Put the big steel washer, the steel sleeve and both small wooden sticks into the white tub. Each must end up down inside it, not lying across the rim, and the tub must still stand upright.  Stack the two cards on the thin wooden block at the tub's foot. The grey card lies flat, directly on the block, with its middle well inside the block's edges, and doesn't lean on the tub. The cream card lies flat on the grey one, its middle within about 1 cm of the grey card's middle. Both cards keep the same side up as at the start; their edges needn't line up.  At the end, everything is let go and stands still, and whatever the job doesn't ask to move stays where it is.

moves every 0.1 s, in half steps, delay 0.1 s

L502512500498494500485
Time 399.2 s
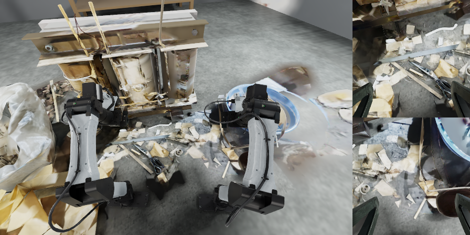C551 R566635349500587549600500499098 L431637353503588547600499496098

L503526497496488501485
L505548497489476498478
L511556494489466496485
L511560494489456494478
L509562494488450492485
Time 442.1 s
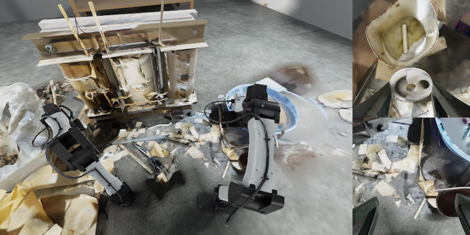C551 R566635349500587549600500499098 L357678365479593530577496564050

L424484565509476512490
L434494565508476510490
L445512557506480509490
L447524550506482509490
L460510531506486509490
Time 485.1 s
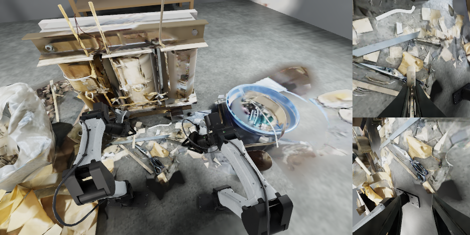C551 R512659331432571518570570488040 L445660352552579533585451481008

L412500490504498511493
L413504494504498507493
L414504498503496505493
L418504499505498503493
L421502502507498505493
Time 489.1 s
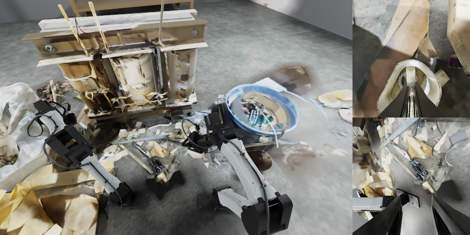C551 R512660331432571518571570488040 L344676382482582554595500532008

L492588500487498495493
L495580497487498495493
L497578497489498494493
L497578497489498494493
L497582497486498493493
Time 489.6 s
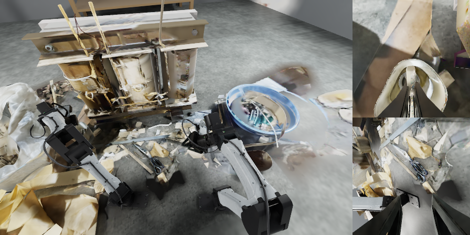C551 R512660331432571518571570488040 L343680383481583553595501532008

L497580497486498493493
L499572496489498494493
L500562498491498496493
L499556496491498496493
L499552496491498496493
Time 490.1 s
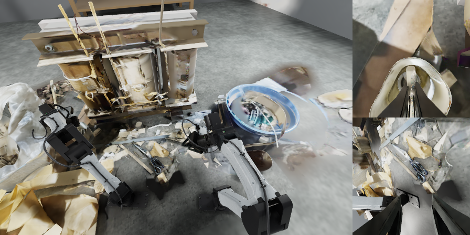C551 R512660331432571518571570488040 L343683383482584552595500532008

L499552496491498496493
L499552496491498496493
L499552496491498496493
L499550496491498496493
L501542496493498495493
L499522496
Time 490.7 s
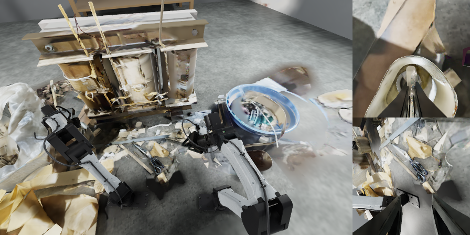C551 R512660331432571518571570488040 L343688383483585549594500533008

hold
L498494500
L498494500
L500494500
L500496500
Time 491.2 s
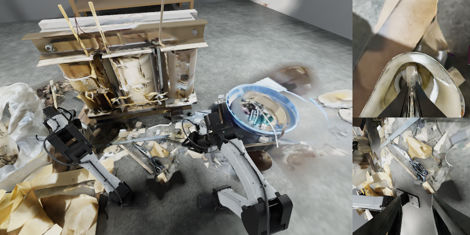C551 R512660331432571518571570488040 L343690382483586548594500533008

L500496500
L500496500
L500496500
L500496500
L500496500
L500496500500502500533
L500496500500502500533
L500496500500502500524
L500496500
L500496500
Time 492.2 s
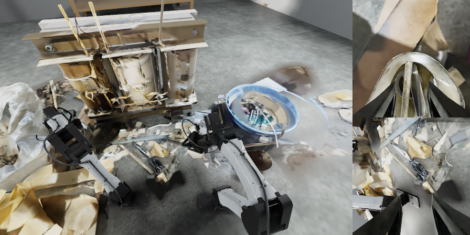C551 R512660331432571518571570488040 L343690382483586548594500533040

L500496500
L500466502506502501500
L503438503510502500500
L505420495515502503500
L511410485519502504500
L527414464526504507500
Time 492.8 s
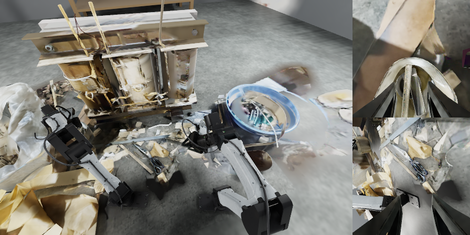C551 R512660331432571518571570488040 L343686384483585551595499532040

L540422447533506509500
L546444439540508514500
L544456448545512519500
L547466459545514521500
L549466469548516523500
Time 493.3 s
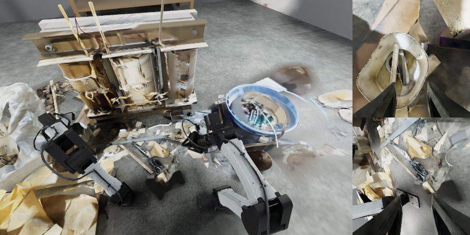C551 R512660331432571518571570488040 L354681371484577562595495530040

L557462480546518523510
L562460485544518523510
L569458498541520522516
L575462505537520519511
L553462509530516516506
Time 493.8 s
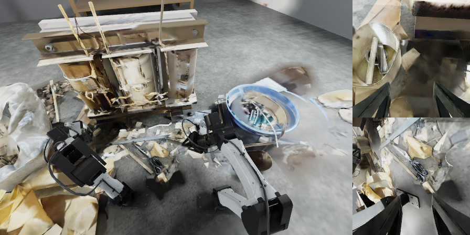C551 R512660331432571518571570488040 L369683364486562577597495522057

L560466512527516513500
L573470515525518511500
L589480514522518510500
L591482515522516510500
L586482519520514508500
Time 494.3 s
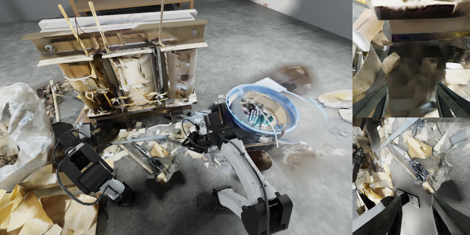C551 R512660331432571518571570488040 L382682365492554584599497512060

L582484521518512506500
L579484524516512507500
L577488525514510507500
L574492523509508506500
L573494525508508507500
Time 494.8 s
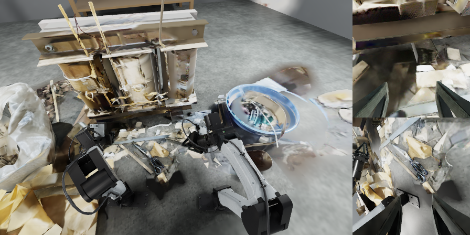C551 R512660331432571518571570488040 L401684370502550587600497499060

L571502526505506505500
L569512524501506504500
L542510516
L539510518501500504500
L544514523498502502500
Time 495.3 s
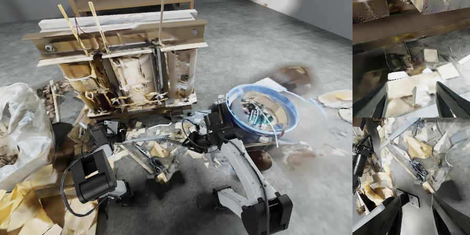C551 R512660331432571518571570488040 L416686375510551586599499490060

L561528528495506503500
L559532528492506502500
L534520524
L516512529501496504500
L507506535505496505500
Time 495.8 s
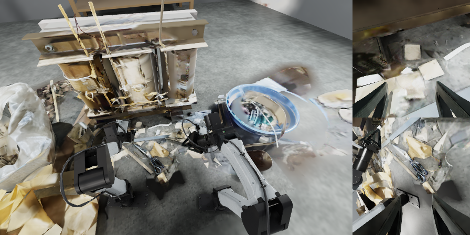C551 R512660331432571518571570488040 L428693378516557580598497482060

L506504540507496505500
L506500536507496505500
L501492533509496504500
L499488533511496502500
L496490531511496502500
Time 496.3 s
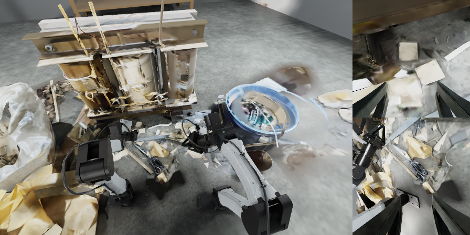C551 R512660331432571518571570488040 L431698382516560578598498481060

L496492531511496502500
L496492531511496502500
L496488531511496502500
L495484526511496504500
L496482521511496504500
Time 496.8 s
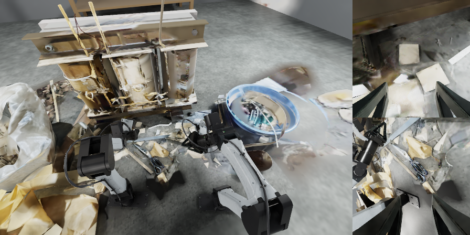C551 R512660331432571518571570488040 L431700384516560578598498482060

L495482517511496502500
L495484515509496502500
L495484515509496502500
L497484515509496502500
L497486513508498500500
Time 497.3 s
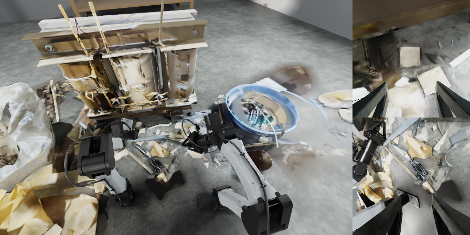C551 R512660331432571518571570488040 L431699385515559580598499482060

L498490509
L497494505
hold
hold
hold
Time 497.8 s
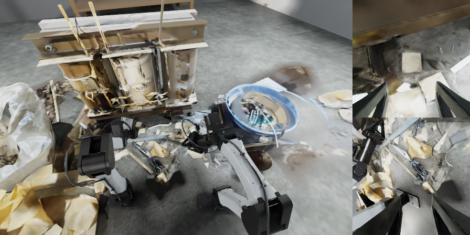C551 R512660331432571518571570488040 L431698387514556582599500483060

hold
L501508506496500501500
L503516514
L506530527492500502500
L509540533490500502500
L510532529492500502500
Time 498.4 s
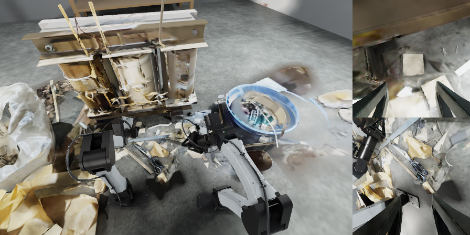C551 R512660331432571518571570488040 L431700390514558580599499483060

L507524525
L505518523
L505518523
L506514519
L505512515
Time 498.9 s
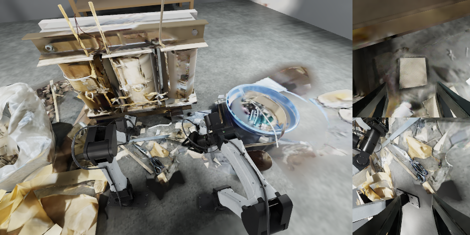C551 R512660331432571518571570488040 L432706395514560579599499483060

L505508515
L505510515
L505510513
L506510511
L506510509
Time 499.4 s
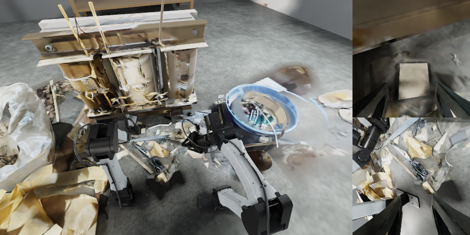C551 R512660331432571518571570488040 L432707399514560579599499483060

L506508507
L505506503
L504504501
L504504499
L504504499
L504504499
L504504499
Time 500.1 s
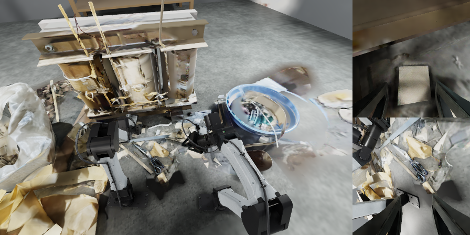C551 R512660331432571518571570488040 L432708400514560579599500483060

L502504500
hold
hold
hold
L500502498498500500460
L500502498498500500460
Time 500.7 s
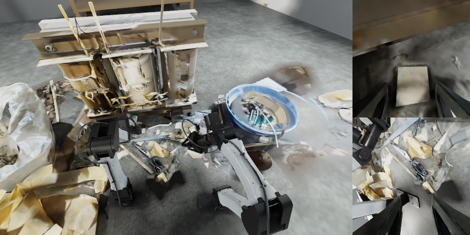C551 R512660331432571518571570488040 L433708400514560579599500483051

L502504498498500500460
L501504496498500500464
L501504496498500500464
L499502496498500500464
L499500474493500497490
L496500452491500496490
L491486430493498495490
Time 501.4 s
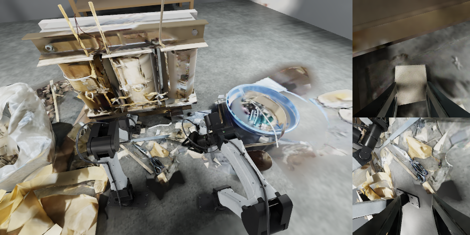C551 R512660331432571518571570488040 L433708400514560579599500483037

L488470413495496495490
L473458412497488497490
L464450418502484500490
L463450422506480499490
L459454421504478499490
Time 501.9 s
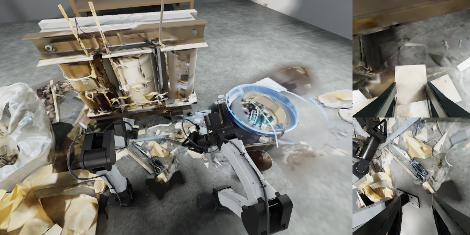C551 R512660331432571518571570488040 L430702386510560579599499488037

L455460422504478499490
L451462423503478497490
L449468425501480496490
L452474426501482496490
L448480429499482496490
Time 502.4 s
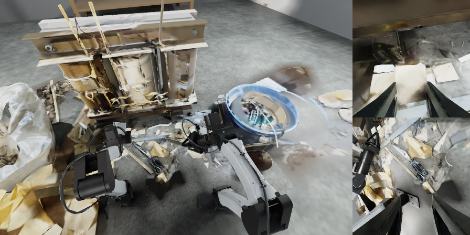C551 R512660331432571518571570488040 L421692374499556583600500501037

L448488429497486495490
L442482441499488496490
L442478447500492498490
L466482464
L464480467502500500490
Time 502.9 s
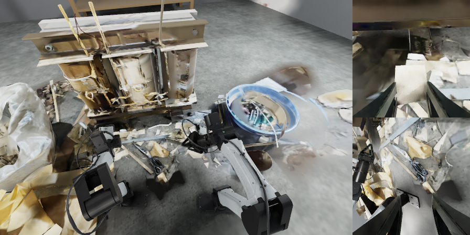C551 R512660331432571518571570488040 L407688364488556582599498516037

L456474468504498501490
L437476464504494501490
L433482463502496502490
L434488467502498502490
L434496469500498500490
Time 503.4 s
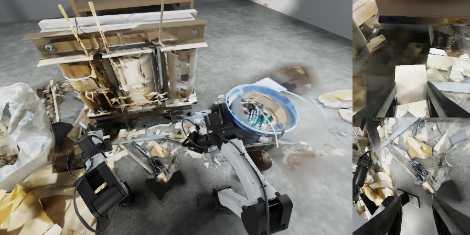C551 R512660331432571518571570488040 L395687356481557580597497525037

L435500471500498500490
L431496476502498502490
L426496481505500503490
L425498483505500505490
L424502489503500505490
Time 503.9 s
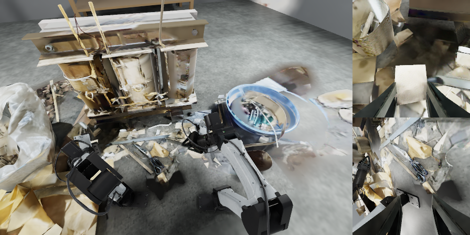C551 R512660331432571518571570488040 L379690350476560576594496533037

L421500494504498507490
L416502501504498509490
L413504504504496511490
L416508508504496509490
L422508510504496509490
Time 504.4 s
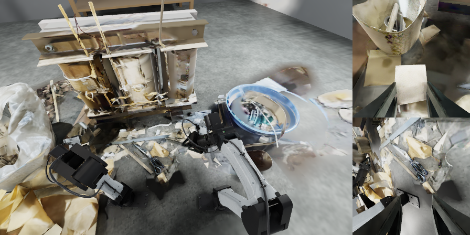C551 R512660331432571518571570488040 L363695349472562573592496538037

L439500509504498509490
L450504504504498509490
L458506503502498510490
L461512500502498510490
L465510499502498510490
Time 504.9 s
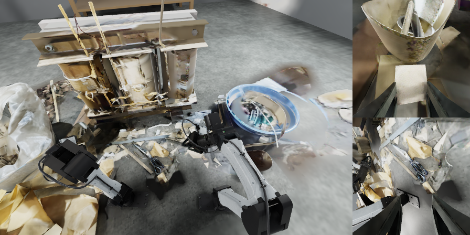C551 R512660331432571518571570488040 L355700352471562573592496540037

L467504497504498509490
L471500496504498509490
L474500495504498509490
L478502494504498507490
L480504494504498507490
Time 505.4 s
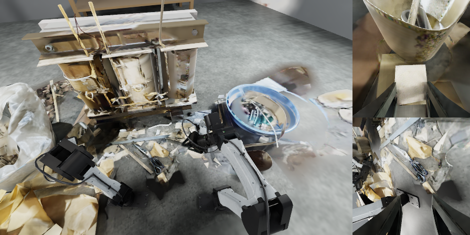C551 R512660331432571518571570488040 L352704353470562573591497540037

L482504494502498508490
L484498493502498508490
L486496493503498505490
L488494492
L490496492
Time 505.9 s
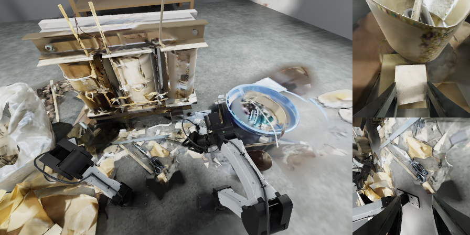C551 R512660331432571518571570488040 L351705353469561573591498541037

L490496492
L490496492
L492498491
L497498495
hold
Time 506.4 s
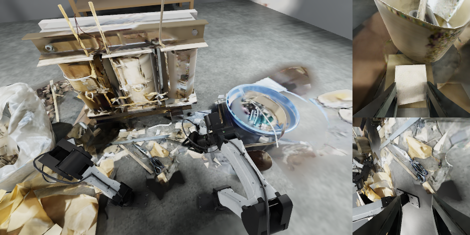C551 R512660331432571518571570488040 L349704352467560573591499542037

L504500501
L506500501
L506502501
L504502501
L504502499
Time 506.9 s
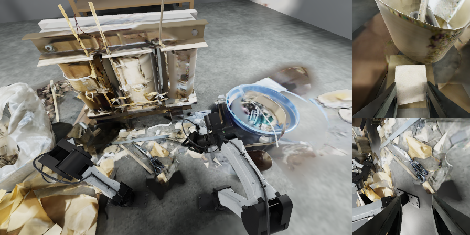C551 R512660331432571518571570488040 L349704352467560573591499542037

L504502499
L504502499
L502504500
L502502500
L502510500
L502516500
L502518500
L502516498
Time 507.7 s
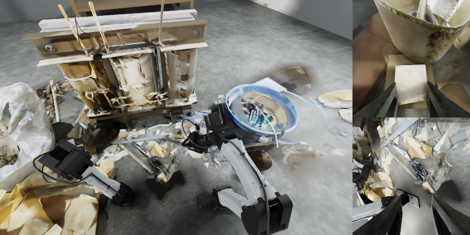C551 R512660331432571518571570488040 L350705352468560573591499541037

L500508500
hold
L500502500500500502519
L500504500500500500519
L500504500498500500517
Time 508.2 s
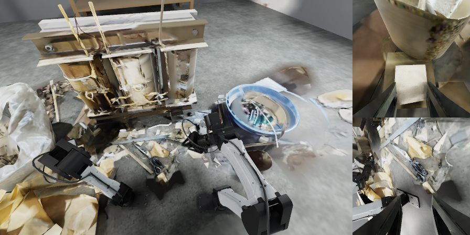C551 R512660331432571518571570488040 L350706352468560573591499541046

hold
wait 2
L509486494502502498500
L518470490501504496500
L536454488
L551436489498504498500
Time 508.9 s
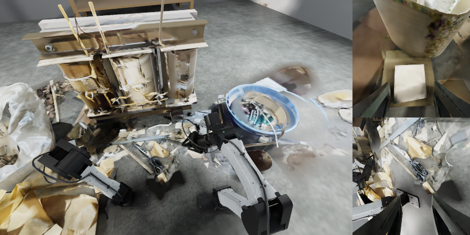C551 R512660331432571518571570488040 L351706351469560573591498541055

L566428500496504501500
L574434513496506499500
L585452523493506495500
L587466524491504494500
L587472523490500492513
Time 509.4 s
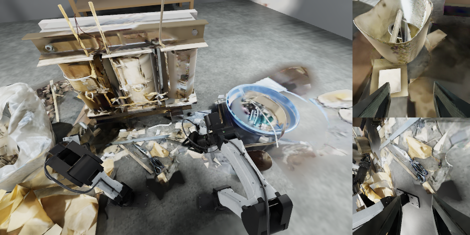C551 R512660331432571518571570488040 L362695353471560575593500536055

L584472519492498493513
L581472518492496493507
L581472516492496493500
L581474514493496495500
L580476512493496495500
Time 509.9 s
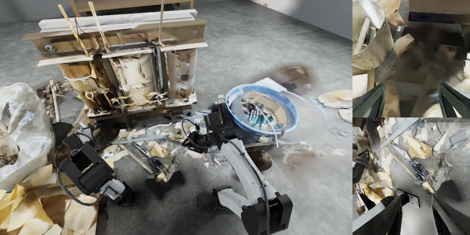C551 R512660331432571518571570488040 L378690360476563574595500530067

L580482510493496495500
L580482510493496495500
L579486508493494497500
L579486506493494497500
L577488506494494499500
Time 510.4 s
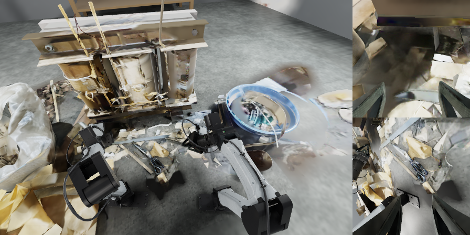C551 R512660331432571518571570488040 L396687365481565574597500525067

L573488505496494499500
L572490503496494499500
L572490503496492499500
L571486505498492500500
L569484508500492500500
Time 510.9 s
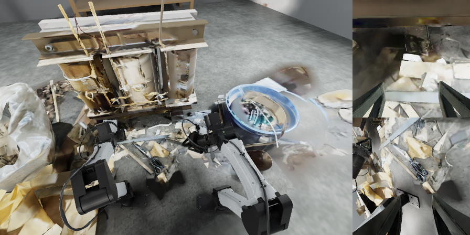C551 R512660331432571518571570488040 L413686370486567573598500519067

L565484509500492502500
L564484511500490502500
L564486511500490502500
L562486511502490502500
L558490514502490502500
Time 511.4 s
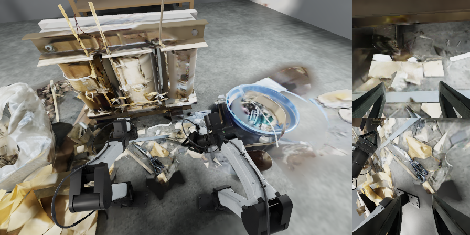C551 R512660331432571518571570488040 L431687372490568572599500514067

L553490517502490502500
L535484519504488501500
L518486525509488502500
L506490527509488502500
L504494530509490502500
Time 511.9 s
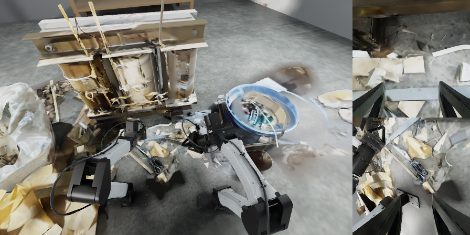C551 R512660331432571518571570488040 L441691373490571570599501513067

L506490529511490502500
L506480529513492501500
L502476528515492501500
L498478529515492501500
L496480529515492501500
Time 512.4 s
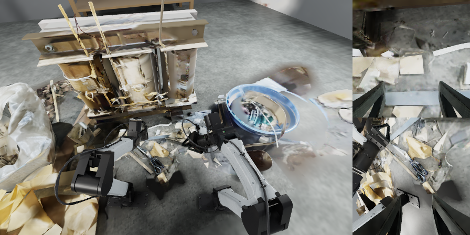C551 R512660331432571518571570488040 L442695375489572569599501514067

L496486528513492501500
L495484526511492502500
L494480520511492502500
L494476518511492502500
L495472517511492502500
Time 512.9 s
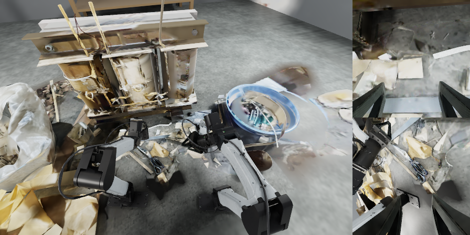C551 R512660331432571518571570488040 L442697377489571569599501514067

L495474515511492502500
L495474513511492502500
L495476513509494502500
L499478513508496500500
L502482510506498501500
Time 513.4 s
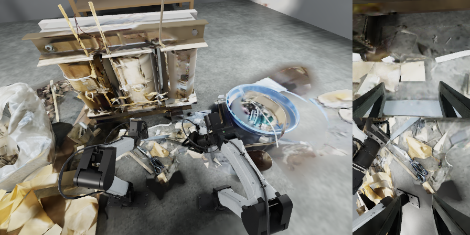C551 R512660331432571518571570488040 L441696378487570571599502517067

L503488505
L502494502
L500494500
L500496500
L500496500
L500496500
L500496500
L500496500
L500496500
hold
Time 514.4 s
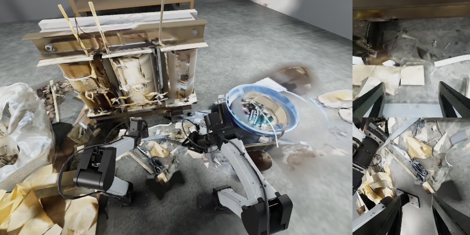C551 R512660331432571518571570488040 L442694379486568572598502518067

hold
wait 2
L501516504
L500530508498502498500
L498552519
L496574521494502499500
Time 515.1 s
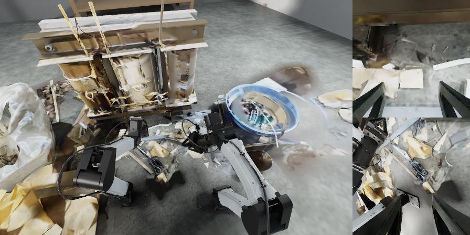C551 R512660331432571518571570488040 L442693381486566574598501518067

L497576517492502500500
L494556522498502498500
L493538526
L494532528502502500500
L495526524
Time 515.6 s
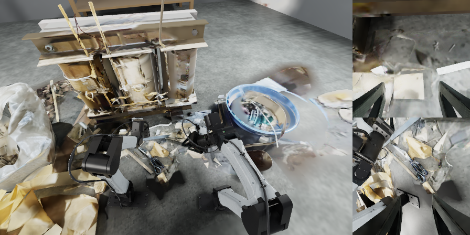C551 R512660331432571518571570488040 L442702385486567573598500518067

L495526517
L495530513
L493532508
L493536497492502500500
L492534491492502500500
